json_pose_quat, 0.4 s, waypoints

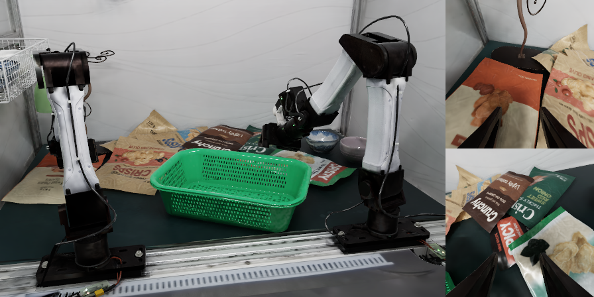R 414 -175 88, 78 21 -59, 9 -97 -23, 63. L 466 395 67, 88 5 -47, 10 -99 8, 56. Camera -674 168 507, 92 -16 -36, -17 -98 0
{"right": {"position": [0.414, -0.175, 0.088], "rotation": [0.124, -0.891, 0.011, -0.437], "gripper": 0.063}, "left": {"position": [0.466, 0.395, 0.067], "rotation": [0.009, 0.854, 0.062, 0.517], "gripper": 0.056}}

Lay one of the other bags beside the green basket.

{"right": {"position": [0.423, -0.126, 0.088], "rotation": [0.195, -0.907, 0.035, -0.372], "gripper": 0.062}, "left": {"position": [0.499, 0.440, 0.057], "rotation": [-0.005, 0.879, 0.042, 0.475]}}
